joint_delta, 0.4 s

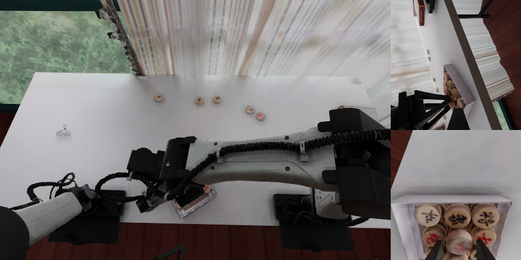R joints 82 110 76 -54 -2 -41, 42 44 42, -4 5 -100, 84 54 0, 34. L joints -142 108 56 -57 -61 -21, -104 41 65, 67 -59 -46, -34 31 -89, 0. Camera -38 2 614, 41 2 -91, 2 -100 -1

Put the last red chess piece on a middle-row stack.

R478461513449499500513
